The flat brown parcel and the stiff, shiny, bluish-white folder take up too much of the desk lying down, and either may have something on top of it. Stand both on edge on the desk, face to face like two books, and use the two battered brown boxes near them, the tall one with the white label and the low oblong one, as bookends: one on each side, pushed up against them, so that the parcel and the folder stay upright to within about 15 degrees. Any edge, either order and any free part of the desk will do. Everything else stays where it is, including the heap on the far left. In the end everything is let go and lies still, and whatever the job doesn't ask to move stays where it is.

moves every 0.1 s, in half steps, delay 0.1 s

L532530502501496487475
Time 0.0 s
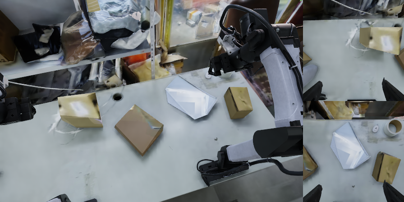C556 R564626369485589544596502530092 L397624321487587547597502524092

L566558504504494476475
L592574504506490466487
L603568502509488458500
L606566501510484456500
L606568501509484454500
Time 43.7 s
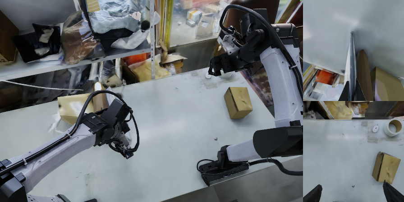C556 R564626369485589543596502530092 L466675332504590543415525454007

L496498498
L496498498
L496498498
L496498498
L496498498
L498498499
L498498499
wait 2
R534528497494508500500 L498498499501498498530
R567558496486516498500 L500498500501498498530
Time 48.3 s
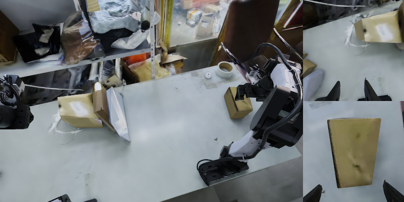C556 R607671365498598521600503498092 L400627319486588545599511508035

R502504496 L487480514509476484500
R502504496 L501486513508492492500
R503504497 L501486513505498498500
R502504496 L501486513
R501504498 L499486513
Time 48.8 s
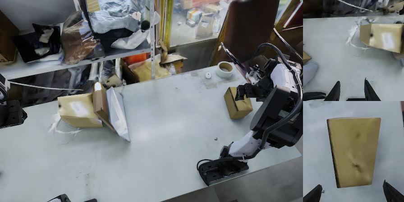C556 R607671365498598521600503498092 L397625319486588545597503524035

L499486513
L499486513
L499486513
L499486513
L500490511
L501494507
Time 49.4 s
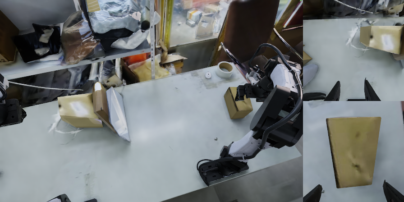C556 R607671365498598520600503498092 L397624320486588546597503524035

L501498503
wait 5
R502508501
R501514503
R501518503
R502520501
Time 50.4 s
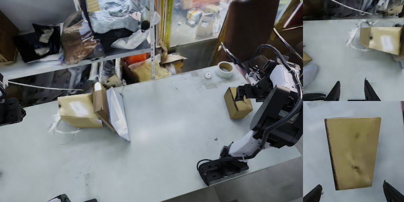C556 R607673365498598521600502498092 L397624321486587547597502524035

R500520500
R500518500
R500514500
R500508500
R500504500
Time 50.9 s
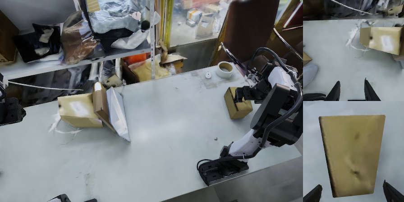C556 R607676365498598520600502498092 L397624321486587547597502524035

hold
hold
R500518504
R499532508
R496540505
R494536504499500502500
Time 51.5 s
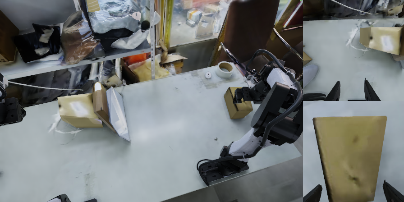C556 R608679367499598521600502498092 L397624321486587547597502524035

R494528504
R494518504
R494514504
R493514506
R493518506
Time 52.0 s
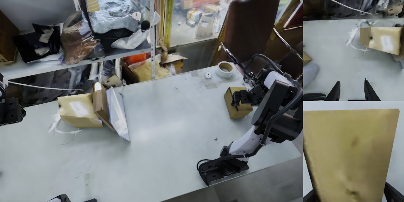C556 R608684367499598521600502498092 L397624321486587547597502524035

R492518503
R491518505
R491512505
R492508503
R492504503
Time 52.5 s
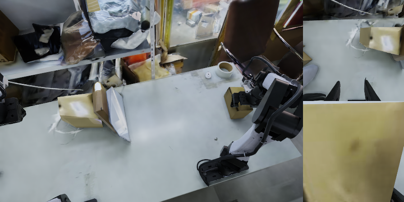C556 R608688367499598521600502498092 L397624321486587547597502524035

R492502503
R492502503
R492502503
R492502503
R492500503
R495500502
R497500503
R497500503
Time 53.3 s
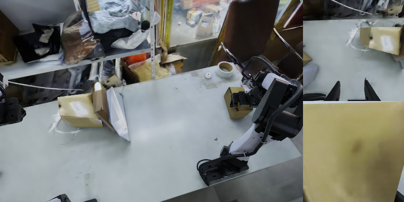C556 R608688368498598521600502498092 L397624321486587547597502524035

R497500503
R497498503
R497498503
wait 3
R497498501500502500495
R499498502500500500495
R500498500500500500492
R500498500500500500492
R500498500500500500492
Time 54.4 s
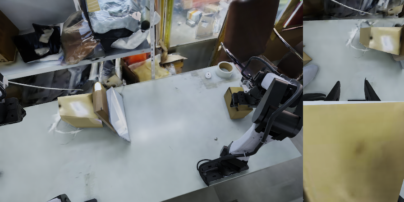C556 R607688368498598521600503497083 L397624321486587547597502524035

R500498500500500500492
R502498501500500500492
R502498501500500500492
R502498501500500500492
R502498501500500500492
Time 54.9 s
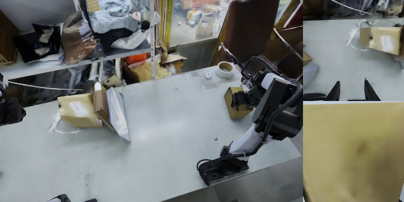C556 R607688368498598521600503497075 L397624321486587547597502524035

R502498501500500500495
R502498501500500500506
hold
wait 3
R502482501
R502466501
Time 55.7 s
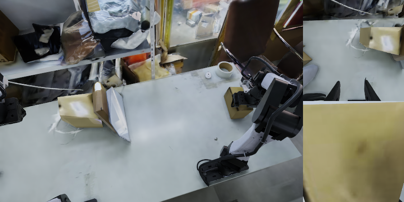C556 R607688368498598520600503497075 L397624321486587547597502524035

R502440505
R508418512509500495500
R482406523513486495500
R452400525513472495500
R420424529513454495500
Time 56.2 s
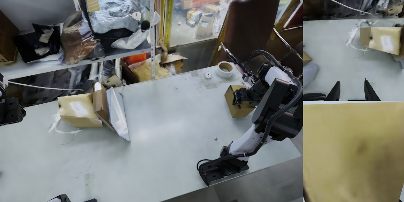C556 R604680366494599514600506500075 L397624321486587547597502524035

R406452532515444495500
R398472526512438498500
R394478520509436499500
R392478519510436502500
R390478519509436504500
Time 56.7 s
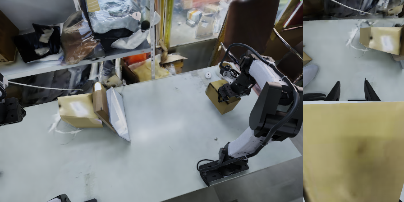C556 R585675370490599511593505536075 L397624321486587547597502524035

R389478521509436504500
R387480522508436506500
R385486521508436506500
R384486518508438508500
R382488513506438507500
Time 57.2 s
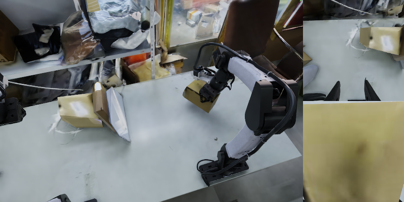C556 R562675372486599507570505571075 L397624321486587547597502524035

R380488512505436509500
R379492508505436509500
R379492508507436509500
R379492503507436509500
R379492503507436509500
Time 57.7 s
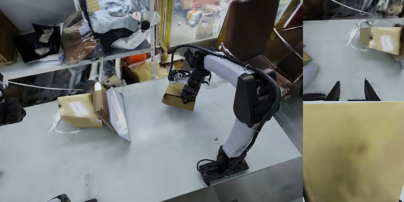C556 R539676374484599500535505594075 L397624321486587547597502524035

R380492501507434509500
R381490500506434511500
R376496495506434511500
R372500494506436511500
R388516487504452510500
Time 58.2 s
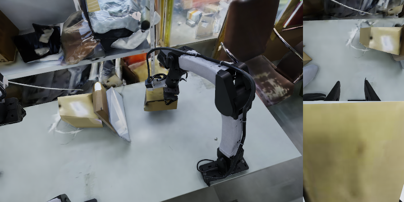C556 R516679374484599495494504600075 L397624321486587547597502524035

R407530484502468510500
R444518489502484510500
R466498499502492510500
R480484502504496510500
R481482503504496510500
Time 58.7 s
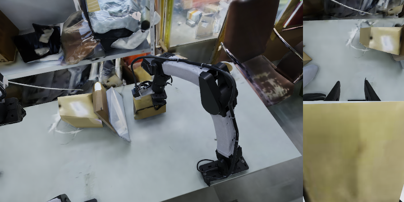C556 R504685372485599492477505597075 L397624321486587547597502524035

R483482504502496510500
R484482502502496510500
R484482502502496510500
R484482502502496510500
R484482502502496510500
R484482502502496510500
R484482502503498508500
R487484501503498508500
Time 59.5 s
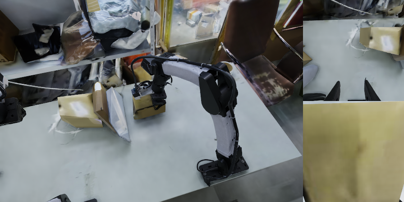C556 R503685372483598492477504597075 L397624321486587547597502524035

R491486501502498505500
R494488500
R494488500
R496488500
R496488500
R496490500
R496490500
R496490500
R496490498
R496490498
R496490498
R496490498
R496490498
R484498496
R472508490
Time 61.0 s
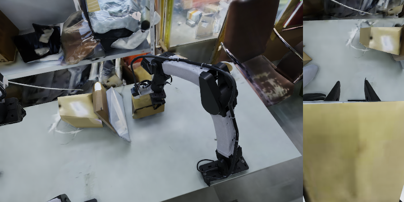C556 R502684372482598492476503597075 L397624321486587547597502524035

R463512489
R464518487
R479520493498506499500
R483520495497508497500
R483516495497508497500
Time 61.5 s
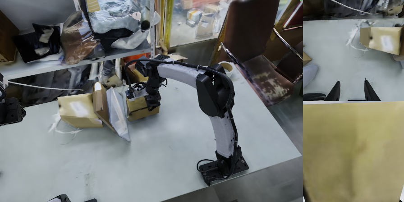C556 R496685370480598494473500596075 L397624321486587547597502524035

R484516496497508497500
R487516495497506497500
R488516497497506497500
R484516496497506497500
R488522497497506497500
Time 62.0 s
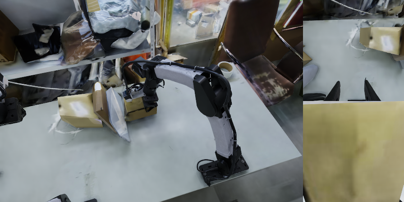C556 R493685369480598494474501597075 L397624321486587547597502524035

R493526497497506497500
R496526498497504497500
R497524497497504497500
R498522495497504497500
R498522495497504497500
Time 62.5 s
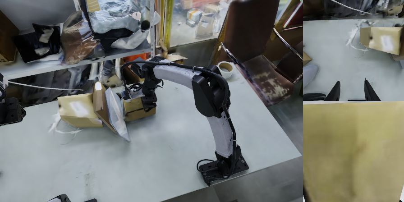C556 R492686369479598494474501597075 L397624321486587547597502524035

R498522495497504497500
R498522495497504497500
R500522496497504497500
R502520494496504494500
R505518493496504494500
R505514493
R505510493
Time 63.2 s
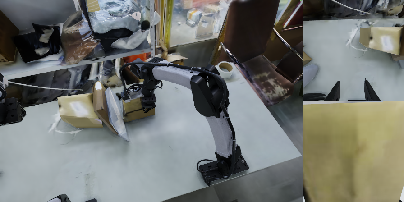C556 R491687369480598494476501597075 L397624321486587547597502524035

R504510495
R504510495
R504510495
R504510495
R504510495
R504508495
R504508495
R504506495
R504504495
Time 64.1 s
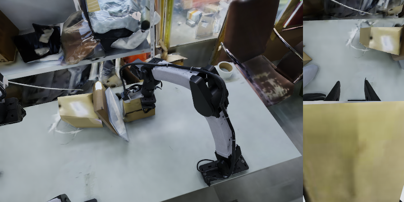C556 R491688369480598494476501597075 L397624321486587547597502524035

R504504495
R504504495
R504504495
R504504495
R504504495
R504504495498500499517
R504504495498500499517
R503504497498500499509
R506504500
R508504501
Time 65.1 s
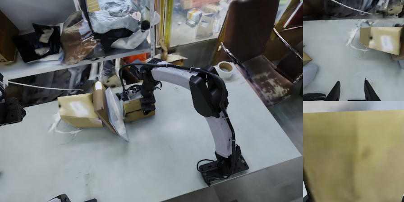C556 R490688369480598493476502597091 L397624321486587547597502524035

R508504501
R508504501
R508504501
R514476504
R518448503
R516420509
R509398521508500506500
R506380526511500509500
R508368527511500511500
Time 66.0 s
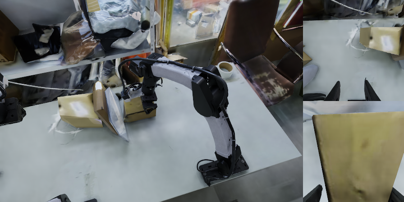C556 R493681366485598488476508597091 L397624321486587547597502524035

R506396526512498512500
R501434524512498512500
R506464518508498508500
R507468514508498506500
R506468516508498506500
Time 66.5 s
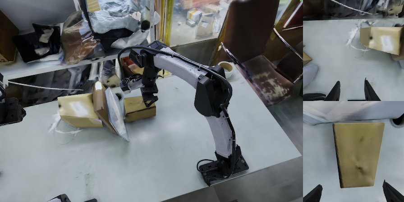C556 R493670368483598490476506597091 L397624321486587547597502524035

R506470516508500506500
R506468516508500506500
R506468516508500506500
R506470516508500506500
R506470516508500506500
R506470516508500506500
R506470516508500506500
R506470516508500506500
R505470515508498506500
R504474510507498505500
R503482503
R504490502
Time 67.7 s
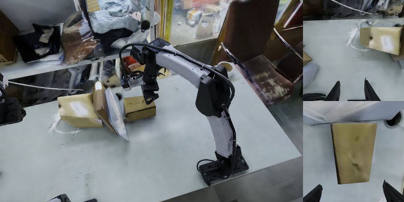C556 R493667370481598493476503597091 L397624321486587547597502524035

R502492501
R502492501
R502494501
R504494502
R504494502
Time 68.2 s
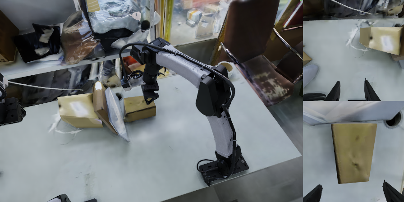C556 R494667369481598493476503597091 L397624321486587547597502524035

R502494501
R504494502
R504494502
R502494501
R502494501
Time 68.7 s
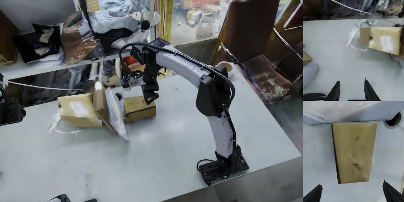C556 R494667369481598493476503597091 L397624321486587547597502524035

R504494502
R502494501
R502494501
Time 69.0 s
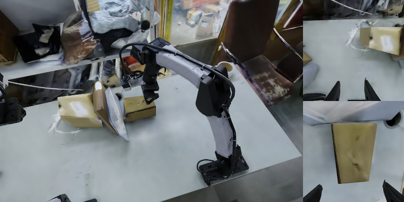C556 R494667369481598493476503597091 L397624321486587547597502524035

R504494502
R504494502
R504494502
R504494502
R502494501
done
